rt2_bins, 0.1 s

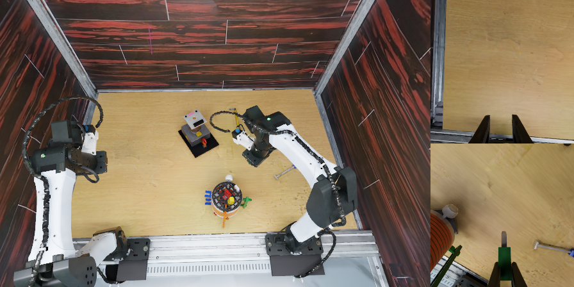R 267 -171 149, 1 7 -100, 66 -75 -5, 11. L 230 342 230, 38 3 -93, 8 -100 0, 26. Camera -108 -8 936, 50 -3 -86, -3 -100 1

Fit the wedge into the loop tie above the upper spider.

0 123 124 130 136 128 136 255 128 128 128 128 128 128 182
